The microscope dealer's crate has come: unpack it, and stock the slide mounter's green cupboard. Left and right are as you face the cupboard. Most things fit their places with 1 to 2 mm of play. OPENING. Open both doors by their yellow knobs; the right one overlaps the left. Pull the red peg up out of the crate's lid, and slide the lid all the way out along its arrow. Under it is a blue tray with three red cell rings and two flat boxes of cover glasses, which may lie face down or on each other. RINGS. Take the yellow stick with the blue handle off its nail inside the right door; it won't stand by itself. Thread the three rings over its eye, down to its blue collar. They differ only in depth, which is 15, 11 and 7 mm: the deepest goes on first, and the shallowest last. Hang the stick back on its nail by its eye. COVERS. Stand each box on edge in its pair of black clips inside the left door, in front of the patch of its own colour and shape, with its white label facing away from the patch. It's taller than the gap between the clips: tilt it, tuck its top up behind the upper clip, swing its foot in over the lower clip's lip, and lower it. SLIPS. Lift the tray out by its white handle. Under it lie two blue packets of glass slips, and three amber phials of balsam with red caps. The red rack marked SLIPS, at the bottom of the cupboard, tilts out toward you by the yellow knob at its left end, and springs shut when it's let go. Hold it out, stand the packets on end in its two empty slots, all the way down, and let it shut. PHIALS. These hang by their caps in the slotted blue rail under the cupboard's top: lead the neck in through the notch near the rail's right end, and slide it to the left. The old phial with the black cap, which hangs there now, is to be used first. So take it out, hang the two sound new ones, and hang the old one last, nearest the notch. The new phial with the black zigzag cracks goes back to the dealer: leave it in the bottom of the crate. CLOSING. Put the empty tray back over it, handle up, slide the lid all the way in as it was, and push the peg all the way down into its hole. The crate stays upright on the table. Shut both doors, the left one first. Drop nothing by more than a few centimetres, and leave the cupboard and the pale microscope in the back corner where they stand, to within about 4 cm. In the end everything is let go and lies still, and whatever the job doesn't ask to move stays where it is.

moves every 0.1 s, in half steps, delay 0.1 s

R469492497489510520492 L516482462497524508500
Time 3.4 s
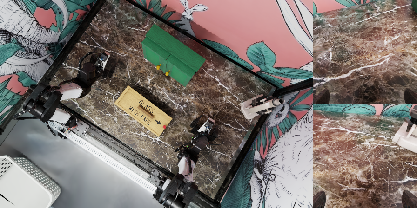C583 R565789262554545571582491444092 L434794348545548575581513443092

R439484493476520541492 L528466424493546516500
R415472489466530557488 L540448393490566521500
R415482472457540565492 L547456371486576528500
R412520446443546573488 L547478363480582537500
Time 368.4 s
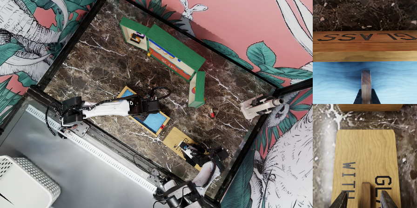C583 R535796228453580537562500578039 L478793275503600501581499441009

L511516500
L511514500
L511508500
L508504500
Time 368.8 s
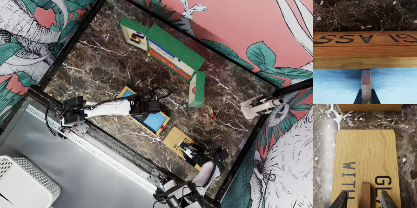C583 R535796228453580537562500578039 L478794275502600500581498441009

L508502500
L510504501
L507504501
L506504500
L506502500
L506502500
L506502500
L506502500
L506502500
L504502501
L504502501
L504502501
L506502500
R500508500 L506502500500500500522
R500518503 L503502500500500500522
R500522503 L500484500500500500516
R500524503 L492462503
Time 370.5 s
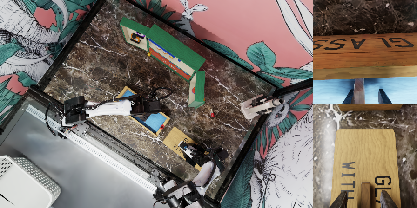C583 R535797228453580537562500578039 L480796275504600499580496440029

R503522503 L489448503
R504520504 L492432503
R501520504 L489428503
R500518503 L486430503
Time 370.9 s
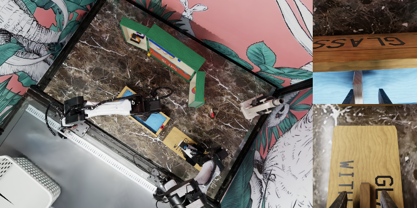C583 R535799228454580537562500578039 L481792275504600499580496440029

R500518503 L482436501
R500516503 L479438501
R500514503 L482440501
R499512501 L482442501
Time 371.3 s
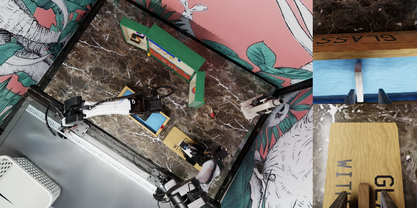C583 R536801228454580537562499578039 L480788275503600499580497439029

R499512501 L484440501
R496512501 L484440501
R496510501 L484444501
R496508501 L484450501
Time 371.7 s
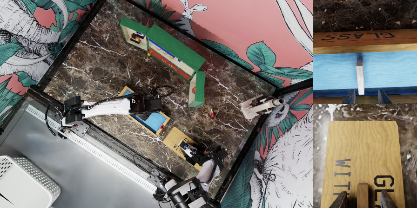C583 R536802229454581538562499578039 L481785275503600499580497439029

R497508503 L483456500
R496508501 L484458501
R497506500 L486458503
R499502501500502500492 L489460503
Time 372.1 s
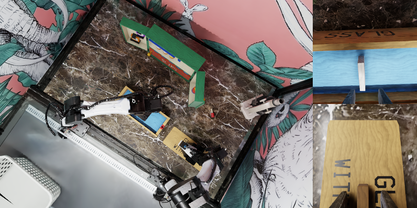C583 R535802229454580537562500578039 L480783275502600499580498439029

R501500501500502500492 L490470501
R500500500500500500484 L493484501
R500498500500500500484 L496498501
R500498500501500499484 L499506501
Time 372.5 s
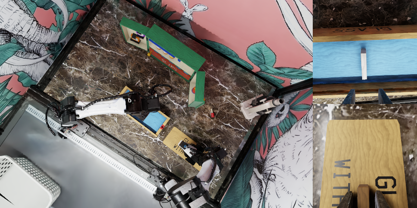C583 R535803229454581537563500578022 L478779275504600499580496440029

R500498500501500499487 L503506503
R500498500500500500490 L503506503
R500498500500500500491 L504506501
R500498500500500500495 L503506500
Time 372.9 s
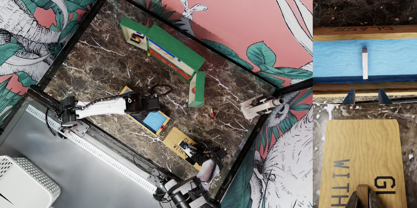C583 R536803229454581537563500578012 L478779275503600499580497440029

R500498500500500500495 L503506500
R500498500500500500495 L503506500
L503506500
L503504500
L501504501
L501504501
L500504500
L500504500
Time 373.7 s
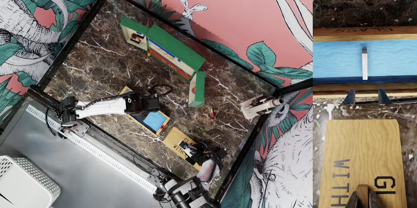C583 R536803229454581537563500578012 L478779275504600500580497441029

hold
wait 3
R500464500 L476502513501528487500
R499428499 L453502527504554473500
R504402510 L432494540507576459500
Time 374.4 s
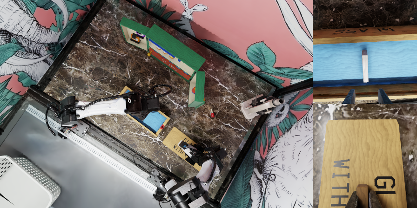C583 R535800229454581537563499578012 L476782276503600499577497437029

R506394520499498501490 L446472545507590445500
R487428521496498507490 L463466542507600436500
R470462518494500508490 L469476540509606438500
R465488513494502508490 L463484534510608439500
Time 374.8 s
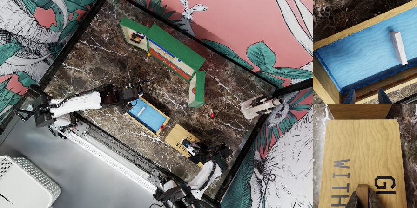C583 R536786233456581537561497579012 L459781285524597496543486411029

R473494513497504506490 L462484530510612439500
R484498510500504506490 L462480524511614438500
R493500507501504504490 L460478520511618438500
R499500507 L459488518511618438493
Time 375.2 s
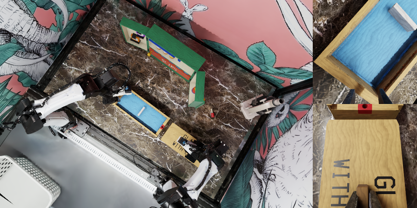C583 R533785234454581536561500579012 L449782294541590483497483402029

R499500504 L458498517510618436493
R499500504 L480532514507600448484
R500500506 L506554517503580455485
R500500506 L530546501504556462488
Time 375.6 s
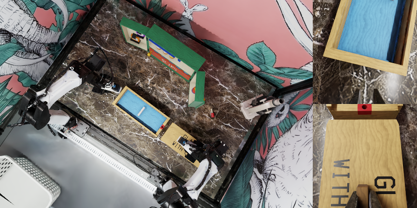C583 R532785234454581536562500579012 L441789301546582465454488412009

R501500504 L540530492507534467492
R501502504 L544506485509520472500
R503502503 L538500476501512479500
L530494479497506483500
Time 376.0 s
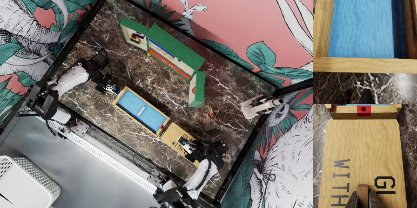C583 R532785234454580537562500579012 L445794301547580462442495419000

L520492483494504486500
L513492484492502489500
L511490483493502490500
L510490482492502492500
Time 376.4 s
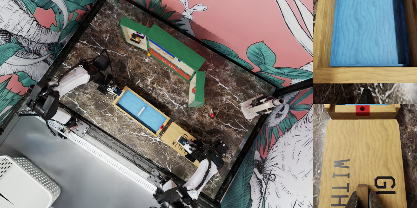C583 R533785235454580537562499579012 L447795301548579462441498420000

L510490482492502492500
L507490484492500492500
L506492489494500494500
L503494494
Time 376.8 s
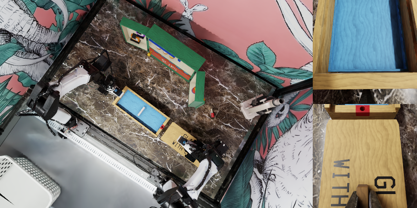C583 R533785235454580537562499579012 L448794299550576459440497420000

L501494499
L500496500
hold
hold
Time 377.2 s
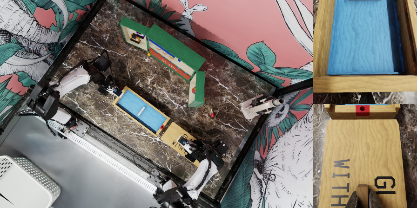C583 R533785235454580537562499579012 L448794298551575459440497420000

R494500503
R490500507
R487502507
R487500510500502500490
R489500511
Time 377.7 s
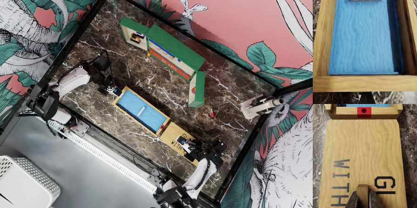C583 R531785235453581537561500579012 L448793298551575459440498420000

R489500511
R493500510
R496498507
R500498506
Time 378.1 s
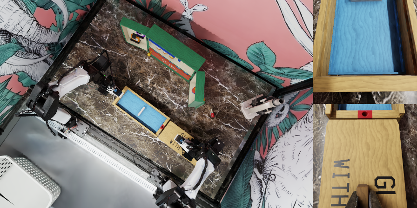C583 R530786236454581536562500579012 L448793298551575459440498420000

R500498506
R499498504
R499498504
hold
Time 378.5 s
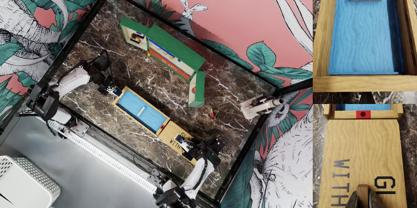C583 R530786236454581537562500578012 L448793298551575459440498420000

hold
hold
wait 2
R494500503
R490500507
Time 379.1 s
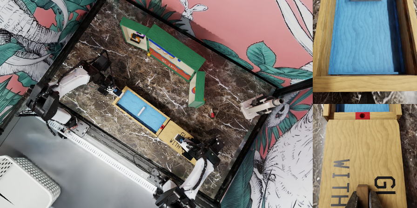C583 R529786237454581537562499578012 L448793298551576459440498420000

R487500510
R489502511
R487504513
R487504513
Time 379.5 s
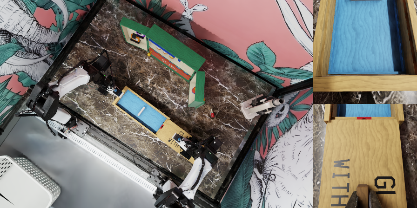C583 R527786238454581537562499579012 L448793299551576459440498420000

R490502510
R492502508
R490500510
R489500511
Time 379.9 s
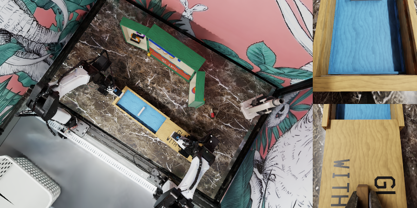C583 R525786240454581537562499579012 L448793299551576459440498420000

R487500513
R492500508
R497500506
hold
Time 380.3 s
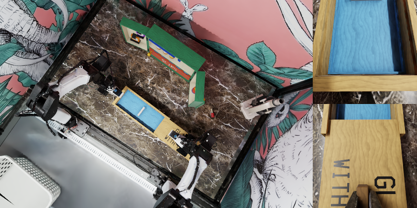C583 R523786241454581537562499579012 L448793299551576459440497420000

hold
hold
hold
R487500516
R470500530
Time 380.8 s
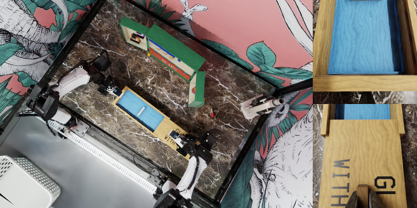C583 R523786242454581537562500578012 L448793299551576459440497420000

R456500541
R455498545
R450500549
R446500554
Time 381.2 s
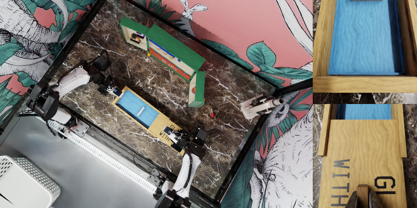C583 R515786247453580536560499580012 L448793299551576459440497420000

R442500558
R442500561
R442500564
R441500565 L503498500
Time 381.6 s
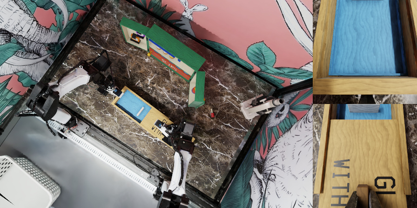C583 R505786254453581536561500579012 L447794299550576460440497420000

R439498569 L504498499
R441498571 L504498499
R441498571 L504498499
R441498571 L504498499
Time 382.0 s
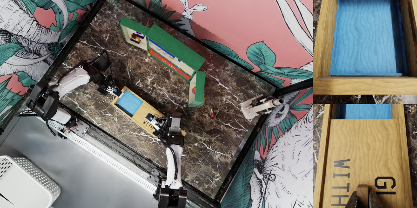C583 R493786263453581535561501579013 L447794299550577460440497420000

R439498572 L504498499
R439498572 L504498499
R456500558504504501490 L504498499
R460498554506504503490 L504498499
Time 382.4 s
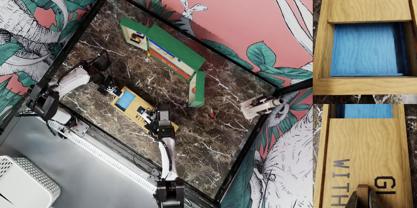C583 R483786270454582534561501579013 L447794299550576460440497420000

R463500551506504503490 L504498499
R465498549504504501490 L504498499
R467498547506504500490
R473500541506504500490
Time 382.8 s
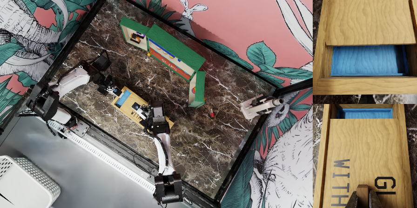C583 R478786274453582534561502580012 L448794299551576460440497420000

R476500538506504500490
R483498534506504500490
R483498534506504500490
R482500533506504500490
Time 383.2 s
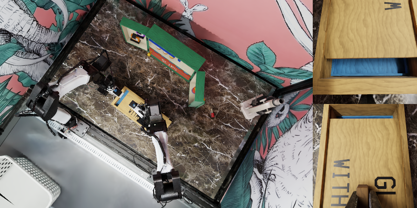C583 R476786276454582534561501579012 L448794299551576460440497420000

R479498535506504500490
R479498535506504500490
R482498533506502500490
R484500530506502500490
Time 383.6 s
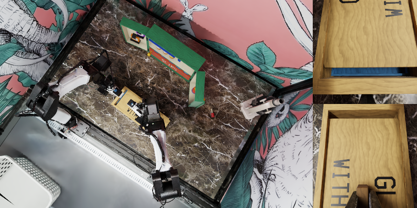C583 R474786277454582534561501579012 L448793299551576460440498420000

R490500527506502500490
R491500525506502500490
R493500524506502500490
R493500524506502500490
R493500524506502500490
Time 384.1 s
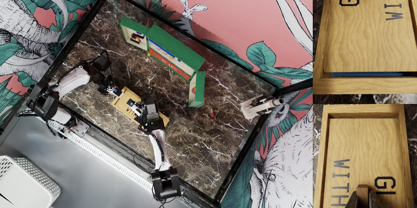C583 R473786278454582535561501579012 L448793299551576460440498420000

R494500523
R497500517
R500500514
R500500514
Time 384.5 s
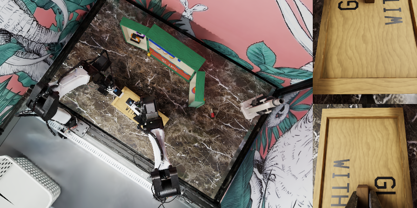C583 R472786279454582535562501579012 L448793299551576460440498420000

R500500514
R500500514
R500500514
R500500514
R500500514
R500500514
R500500514
R500500514
R500500508503502500490 L490474507
R500500500500500500490 L482448513
R501498501500500500514 L479438516
R501500501500500500505 L476440513
R501498501500500500519 L467450510
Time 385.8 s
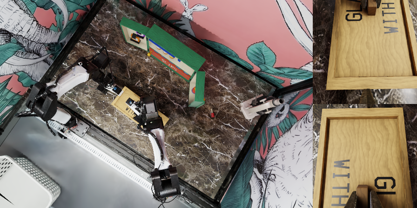C583 R472786279454582535562501579017 L449787300552574458440498420000

R504498499501500499512 L463458508503498506500
R517480492501500499509 L467472507503498506500
R528466483 L472486506506500506500
R537452477 L475496506506500506500
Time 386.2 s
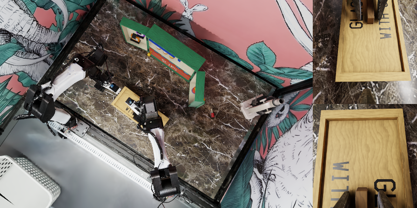C583 R472786279454581535562502579033 L447781300553573457440497420000

R542438472 L477498508506498506500
R559434472506502500500 L480500511507498504500
R574442469506506500500 L480500511507498504500
R583450468506506500500 L483500511507498504500
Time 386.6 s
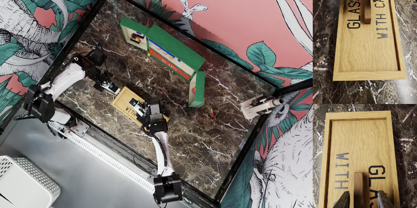C583 R478779277454580537564501577033 L446780300553573457440496420000

R588470463506508503500 L487502507506500506500
R588488458506508503500 L490506504506500506500
R589500456506510503500 L494506503
R585506461508510506500 L497504503
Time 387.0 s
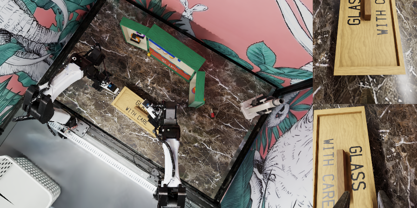C583 R495773275456577546571499570033 L444780301552575459440498420000

R583510465513512507500
R582512469516512507500
R581512476518512504500
R579508480521512504500
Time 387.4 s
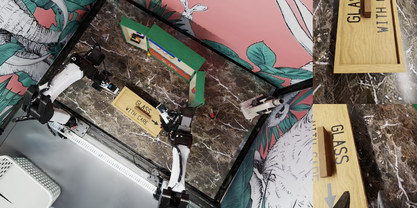C583 R508776271458574552578500563033 L444780301551576459440498420000

R579508480521512504500
R581508479523512506500
R579506480524512504500
R578510479521512504500
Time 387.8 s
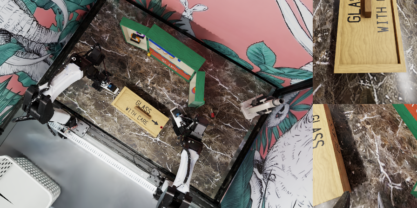C583 R523779269462568563585498553033 L444780301551576460440498420000

R576516480520512506500
R576522480518512507500
R575524479518512507500
R575520479518512507500
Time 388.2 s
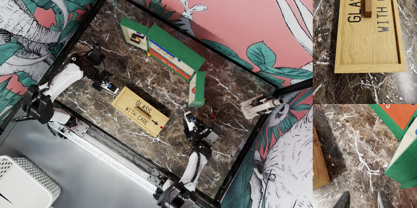C583 R537782266467560573590497543033 L444780302551576460440498420000

R575518479520512506500
R575518479520514506500
R575518479517514506500
R575518479517514506500
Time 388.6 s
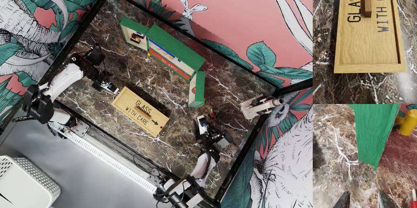C583 R552785264473553581594498533033 L444780301551576460440498420000

R576516480518514507500
R582510483520516506500
R582504486521516504500
R574500489518516504500
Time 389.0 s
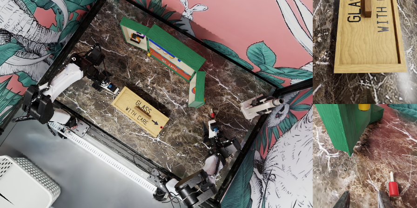C583 R566791261480545587598501522033 L444780301551576460440498420000

R558498490514512503500
R541508493511508503500
R527514493508506500500
R518522493506504503500
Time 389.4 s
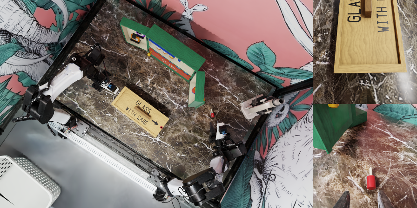C583 R573792260484539591599500517033 L444780301551576460440498420000

R514520492
R510518490
R510514490
R508514492
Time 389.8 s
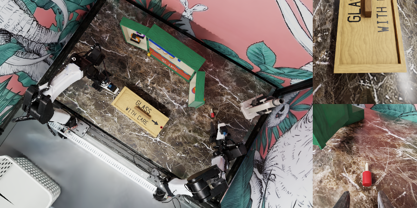C583 R575796260485538591599501516033 L444780301551576460440498420000

R506514492
R504518490
R503512489
R501508490
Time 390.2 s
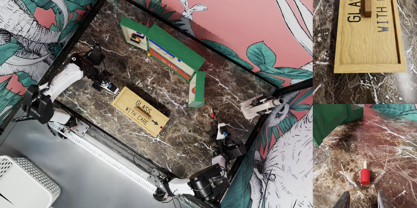C583 R576799260485538591599501516033 L444780301551576460440498420000

R501504490
R500504489
R500504489
R500504489
